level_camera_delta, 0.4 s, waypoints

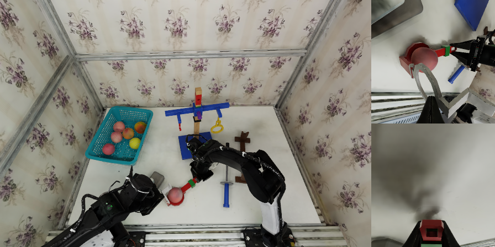R 44 895 369, -22 96 -16, 61 1 -79, 24. L -108 777 247, 50 78 38, 62 -63 47, 0. Camera 923, -1 78 63, 100 1 0

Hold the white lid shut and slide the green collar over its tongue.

R500500500501500502491 L572517559502498498500
